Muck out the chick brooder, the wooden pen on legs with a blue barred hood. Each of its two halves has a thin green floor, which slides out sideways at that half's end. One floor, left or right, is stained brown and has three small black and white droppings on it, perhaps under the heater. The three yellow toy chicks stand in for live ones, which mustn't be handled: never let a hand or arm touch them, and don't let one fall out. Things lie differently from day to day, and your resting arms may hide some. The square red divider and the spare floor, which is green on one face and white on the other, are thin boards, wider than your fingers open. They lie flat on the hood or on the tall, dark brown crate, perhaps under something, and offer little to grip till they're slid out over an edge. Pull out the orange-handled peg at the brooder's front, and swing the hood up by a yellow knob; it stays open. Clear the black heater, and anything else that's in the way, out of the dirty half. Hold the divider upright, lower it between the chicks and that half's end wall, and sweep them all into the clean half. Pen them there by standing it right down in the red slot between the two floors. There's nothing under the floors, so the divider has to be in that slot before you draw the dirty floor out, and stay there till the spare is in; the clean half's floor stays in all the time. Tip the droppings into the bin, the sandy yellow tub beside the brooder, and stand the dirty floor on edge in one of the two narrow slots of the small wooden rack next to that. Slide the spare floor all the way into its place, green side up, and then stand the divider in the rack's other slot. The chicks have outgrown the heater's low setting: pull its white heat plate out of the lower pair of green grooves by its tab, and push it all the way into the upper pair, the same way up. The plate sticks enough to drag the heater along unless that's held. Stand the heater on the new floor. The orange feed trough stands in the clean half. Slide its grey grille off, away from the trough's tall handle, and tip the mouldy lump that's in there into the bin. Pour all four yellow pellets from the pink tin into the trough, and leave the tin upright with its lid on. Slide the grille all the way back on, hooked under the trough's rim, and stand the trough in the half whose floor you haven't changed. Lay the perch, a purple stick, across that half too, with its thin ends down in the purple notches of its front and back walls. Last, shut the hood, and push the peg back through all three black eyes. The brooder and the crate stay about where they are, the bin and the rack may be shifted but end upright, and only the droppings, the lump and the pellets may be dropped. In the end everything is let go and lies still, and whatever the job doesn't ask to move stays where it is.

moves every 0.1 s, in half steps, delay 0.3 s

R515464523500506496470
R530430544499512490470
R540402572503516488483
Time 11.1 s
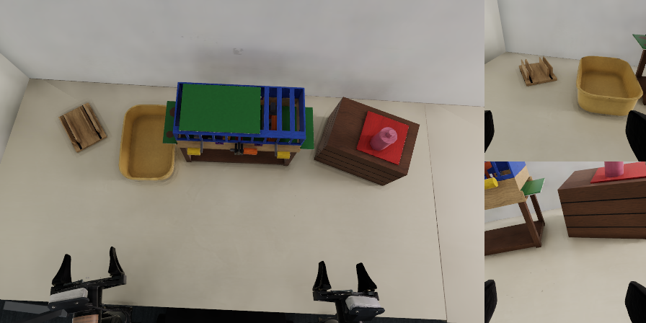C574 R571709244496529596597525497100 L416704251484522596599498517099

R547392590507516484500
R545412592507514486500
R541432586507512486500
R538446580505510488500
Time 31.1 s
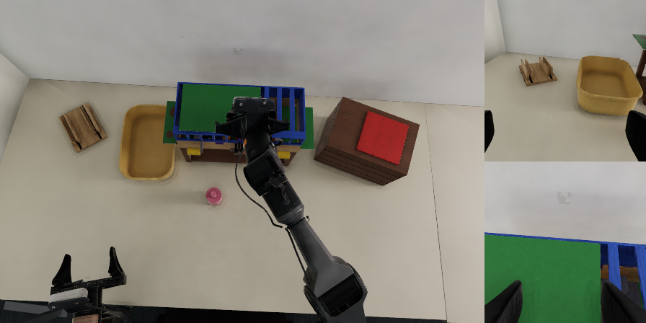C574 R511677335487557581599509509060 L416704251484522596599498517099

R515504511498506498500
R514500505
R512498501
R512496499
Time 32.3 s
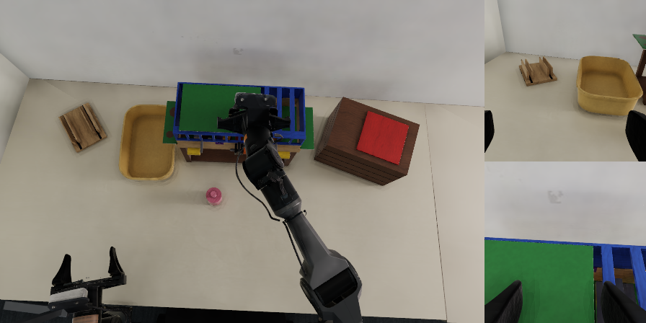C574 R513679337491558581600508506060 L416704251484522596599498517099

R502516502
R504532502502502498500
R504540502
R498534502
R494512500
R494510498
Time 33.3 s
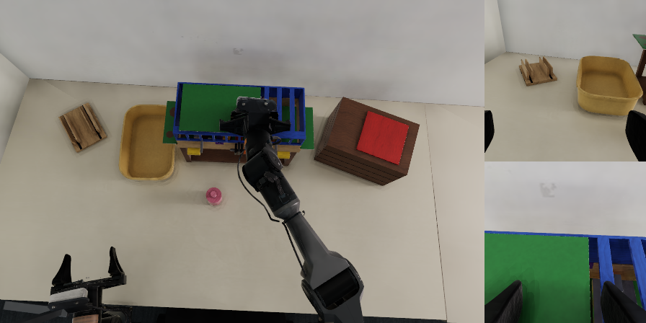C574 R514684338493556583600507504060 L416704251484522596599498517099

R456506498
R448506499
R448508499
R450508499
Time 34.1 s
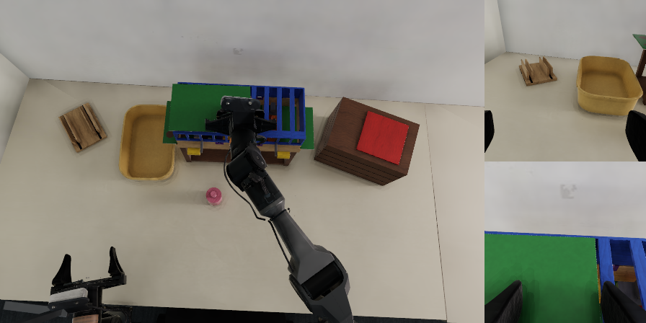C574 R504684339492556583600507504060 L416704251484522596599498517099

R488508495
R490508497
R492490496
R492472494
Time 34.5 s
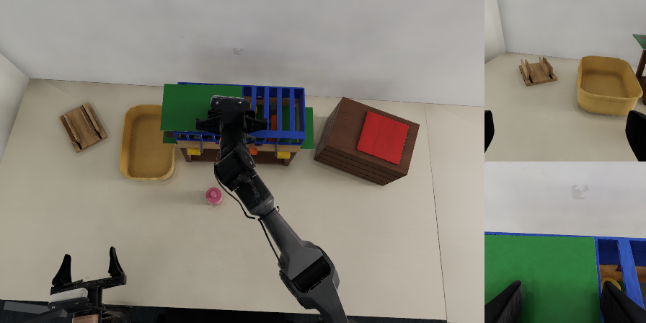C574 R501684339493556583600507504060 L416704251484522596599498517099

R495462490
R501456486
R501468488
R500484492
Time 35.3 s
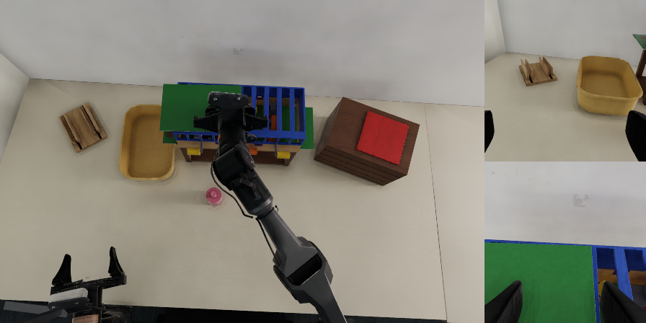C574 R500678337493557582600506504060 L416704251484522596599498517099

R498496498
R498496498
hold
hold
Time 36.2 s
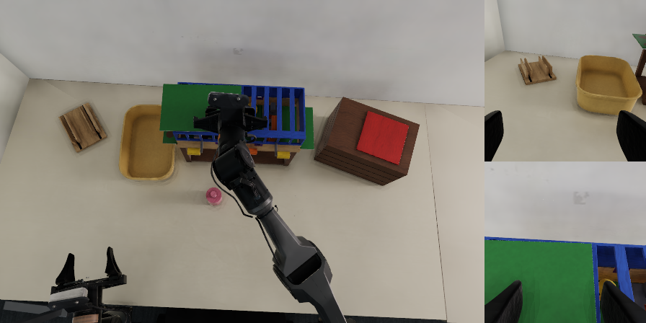C574 R501679337493558581600506504060 L417704252485523596599496516075

R579466510508512496500 L512446531510502471490
R589464509508514496500 L514438537510504467500
R569466508508512498500 L510450528511502475500
R572468504508512498500 L510452532511502475500
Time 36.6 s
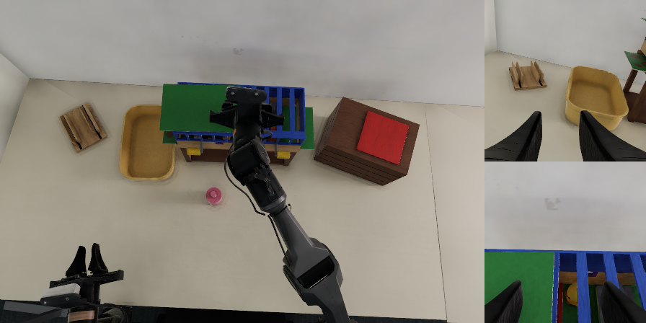C574 R513675338500558582600503498060 L418697256488521597597482515026

R578472498508512498500 L512452537509502473500
R590472495508512496500 L514446545510504467500
R570474498508510498500 L512454533509502475500
R572476494508510498500 L512458537509502473500
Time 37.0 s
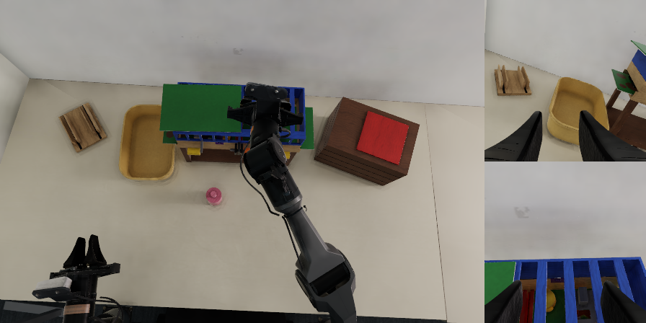C574 R523672339506557582600502492060 L420691260492519598594470514026

R578482490508510496500 L514458545508502471500
R589484487508512496500 L517452553508502468500
R570482492508510496500 L512460539509502475500
R570492494506510496500 L514464541509502475500
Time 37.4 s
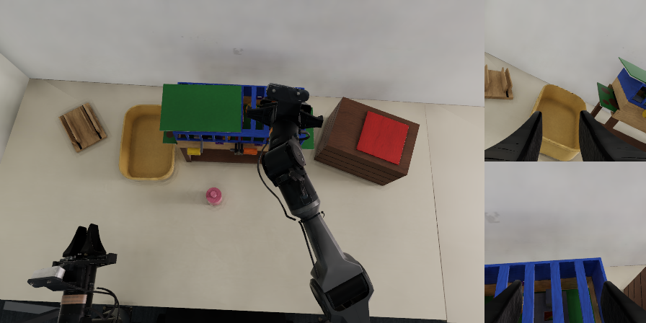C574 R534670337511555582599500487060 L422685266496517598589456511026

R574502494504510496500 L517466549506502472500
R588510493504512496500 L519462559506504468500
R568504496504508496500 L514466543507502476500
R566510502504508496500 L516470545507504476500
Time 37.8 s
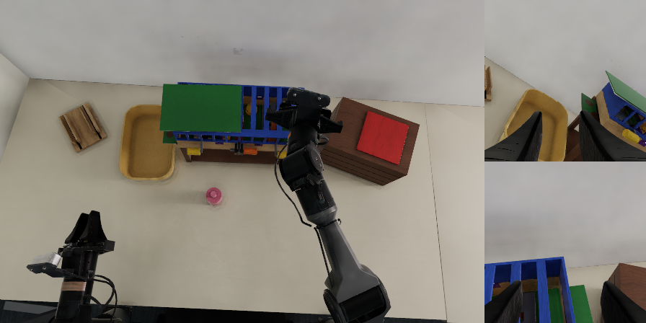C574 R546670335517554582598498481060 L425680273500515599583444509026

R568520506504508496500 L523472553507506476500
R579530510502510496500 L527470563506506472500
R561520509502508496500 L522474545507504478500
R559522509502508496500 L523478547507504480500
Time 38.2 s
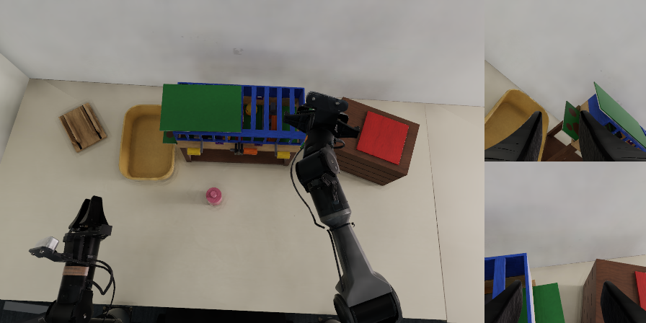C574 R557674334522554581597495476060 L427677280502514599573432508026

R561530511500508496500 L525482555507506476500
R573542514500510496500 L530482564506506468500
R557532511500508498500 L525482549507506478500
R557542511498508498500 L529488549505506480500
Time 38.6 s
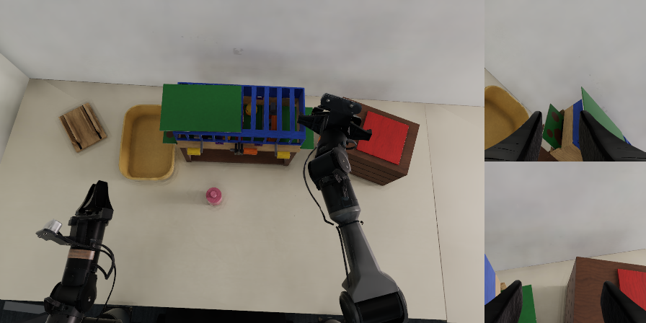C574 R567679335527555579596493471060 L430675288506512599563423506026

R561550509496508496500 L533488554505506476500
R573558508494508496500 L538490564504506472500
R556544507496508498500 L527490549505504478500
R556546503496506498500 L529494549505504476500
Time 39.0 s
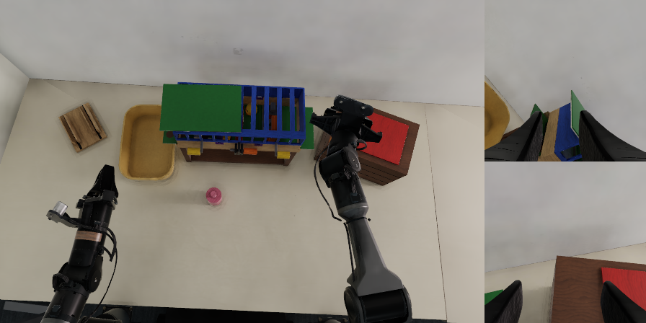C574 R576684336532555577594492467060 L434675297509511599551414505026

R560550501496506498500 L533500554505504474500
R570558498494508498500 L540504564504506470500
R556546499496506498500 L529500547505504478500
R556548495496506498500 L531502546505504476500
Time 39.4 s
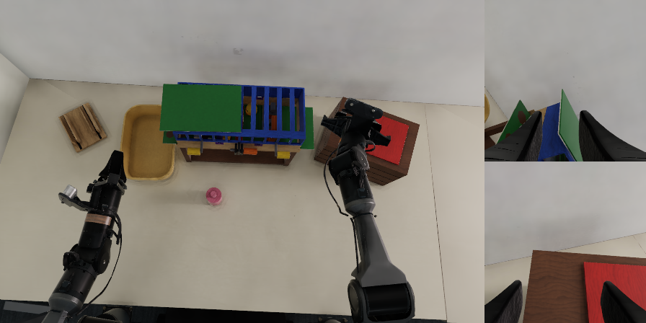C574 R586692336536557574592490463060 L440676307513509599538407503026

R558552493494506500500 L535508552505504474500
R564556493494508500500 L539512558504504470500
R554548493494506500500 L531510546505502476500
R532530496 L526510539505502478500
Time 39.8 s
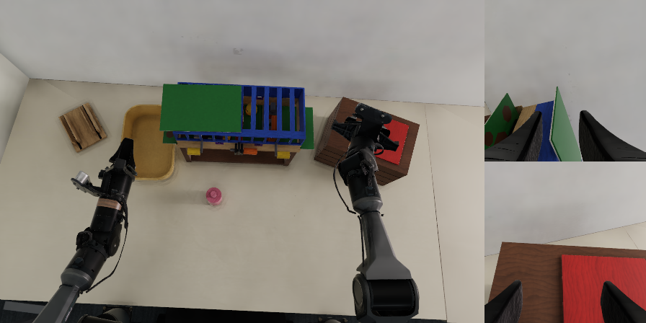C574 R594698335539559571591489460060 L444678314515507599526404503026

R514516499 L524510535505502482500
R506508502 L524510533503502482500
R506508502 L521506527503500484500
R506508502 L517504523503500486500
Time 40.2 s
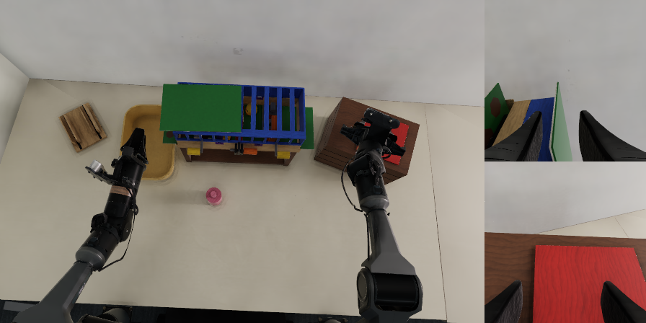C574 R601704334541561568590488457060 L448682321517505598514401503026

R506508500 L515502519503500490500
R506506500 L513502517503500490500
R504506500 L513500515504500492500
R504504500 L513500517504500492500
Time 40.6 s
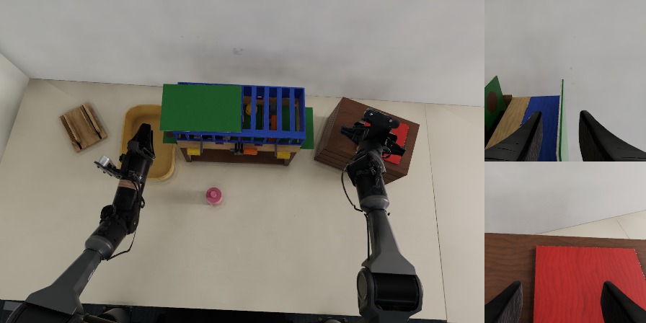C574 R601705334540561568590488458060 L451685325517504598506400503026

L511498515504500492500
L509496512504500494500
L506494508504500496500
L504492506
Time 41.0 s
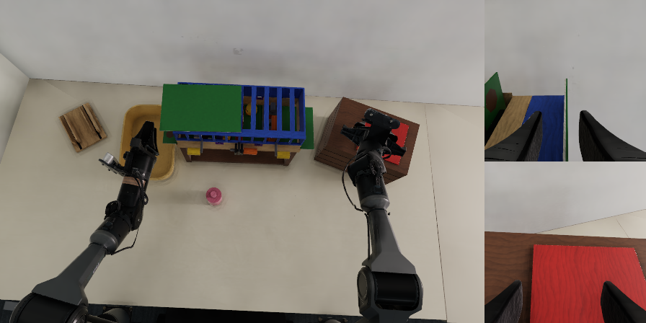C574 R602705334541561568590488457060 L453686327517504598502400503026

L504492504
L504492504
L504492504
L504494504
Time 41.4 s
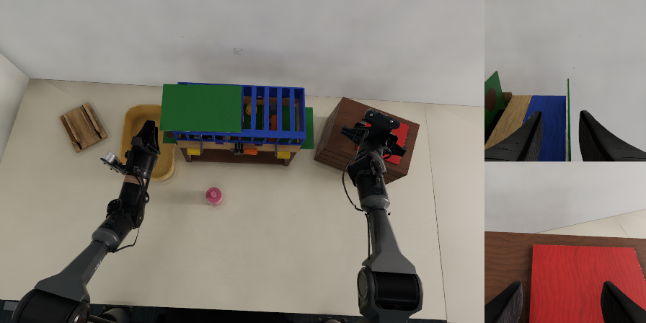C574 R602705334541561568590488457060 L453687328517503598501400503026

L502496502
hold
hold
hold
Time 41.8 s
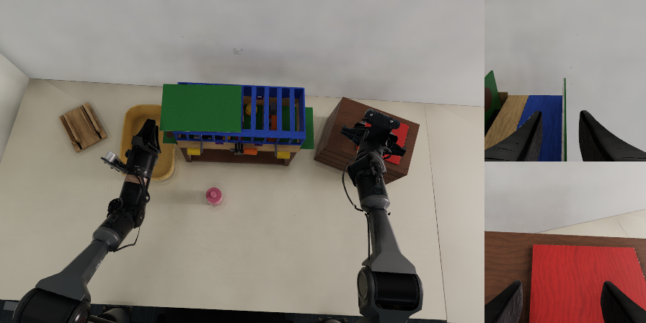C574 R602705334541561568590488457060 L454686328518502598501400502026

L514498501
L526496503
L530496502502500500500
L522498501
L518502501
L516500501
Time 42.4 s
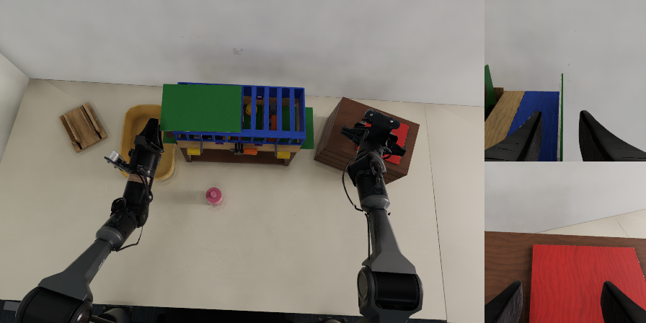C574 R602705334541561568590488457060 L456685328518501598499400501026

L516500501
L516500499
L516500499
L512500499
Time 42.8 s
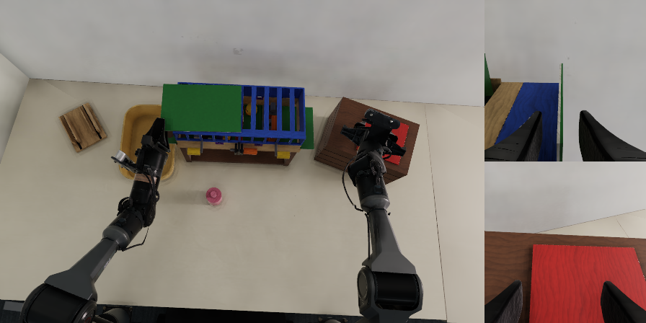C574 R602705334541561568590488457060 L460685329518501598499400501026

L506500500
hold
hold
hold
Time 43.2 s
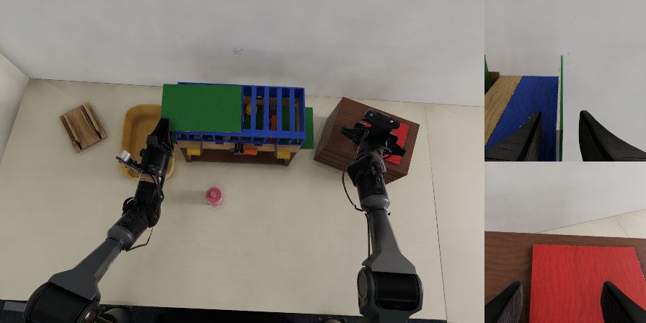C574 R602705334541561568590488457060 L462685329518501598499400501026

L500500500500500502473
L500500500500500500473
L500500500500500500488
hold
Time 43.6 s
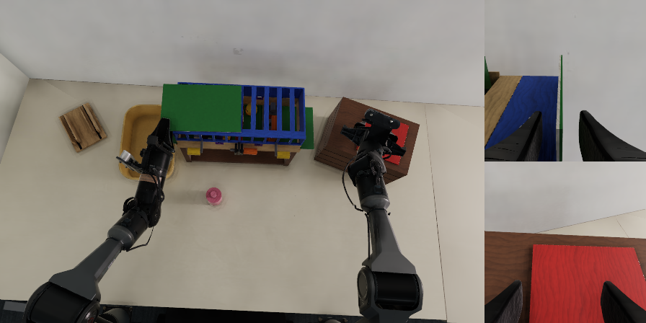C574 R602705334541561568590488457060 L462685329518501598500400501019

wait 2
L500464500
L500430498
L500436498
L500454496
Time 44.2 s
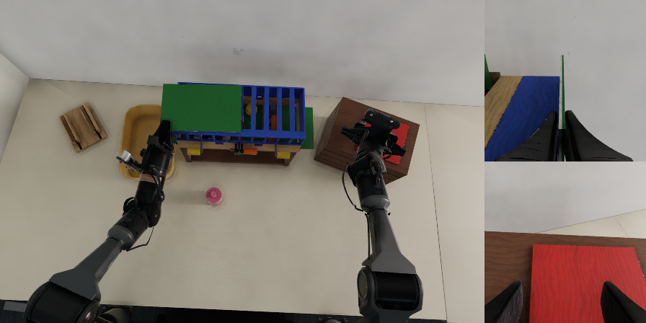C574 R602705334541561568590488457060 L462685329517501598500400501004

L500480496
L500492498
L469470490505494512496
L439446481511486525496
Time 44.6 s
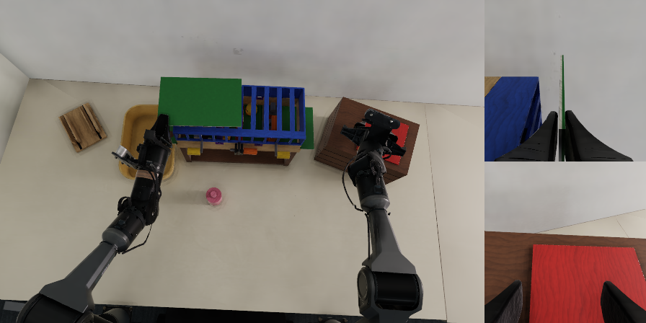C574 R602705334541561568590488457060 L462678329517501598501400501004

L416432473516480535496
L404434467516474539496
L404444463512474541496
L408450459510474542496
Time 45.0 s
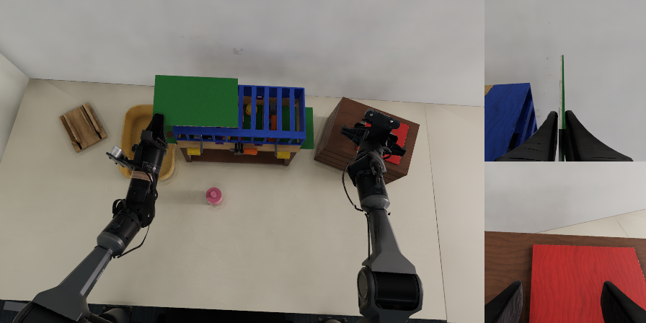C574 R602705334541561568590488457060 L458672327515498599509400497004

L414454459508474540496
L420458458506476538496
L438472467504482530496
L438476467502480530496
